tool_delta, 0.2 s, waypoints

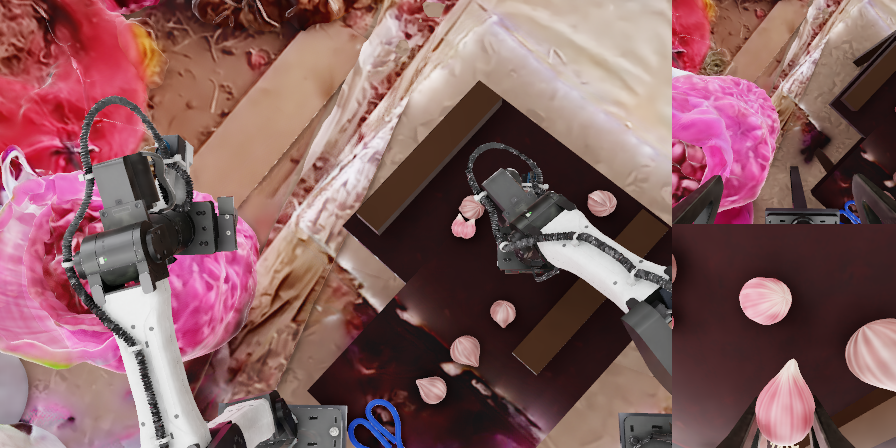R 74 1236 265, -3 100 3, 100 3 -3, 32. L -368 957 278, 1 91 42, 100 0 -2, 94. Camera 1280, -18 95 26, 98 19 0

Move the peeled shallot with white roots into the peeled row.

R504467456501502508496 L500500500
